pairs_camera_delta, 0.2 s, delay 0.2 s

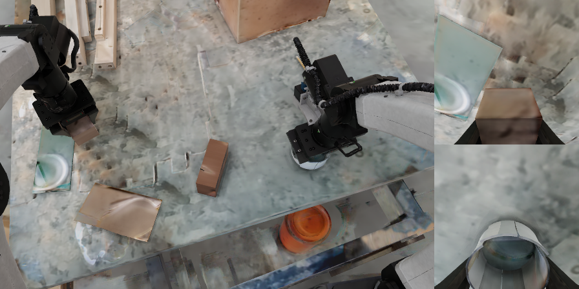R 203 6 756, -3 30 95, 94 -32 13, 76. L -291 -41 752, 2 46 89, 83 -50 24, 50. Camera 718, -2 -45 -89

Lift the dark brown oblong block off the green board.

R: position x=+0 y=+0 z=+0 rotation rx=+0.0 ry=+0.0 rz=+0.1 grip=-4 | L: position x=+62 y=+11 z=+23 rotation rx=+0.0 ry=-1.1 rz=-1.8 grip=-3
